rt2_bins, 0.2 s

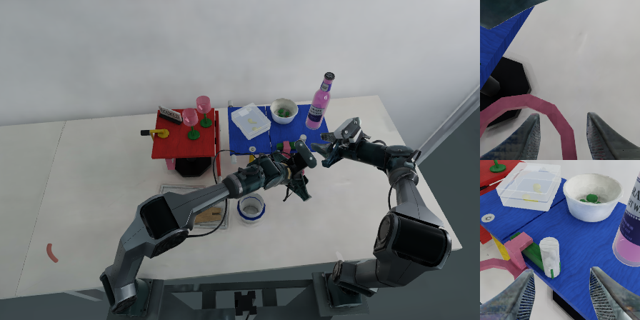R 368 -258 244, 63 62 -47, 70 -71 0, 46. L 289 -198 184, 36 -58 -73, -90 -43 -10, 39. Camera -123 11 916, 54 -3 -84, -4 -100 1

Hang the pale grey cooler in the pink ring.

0 128 128 128 128 128 128 137 128 128 131 127 127 128 147
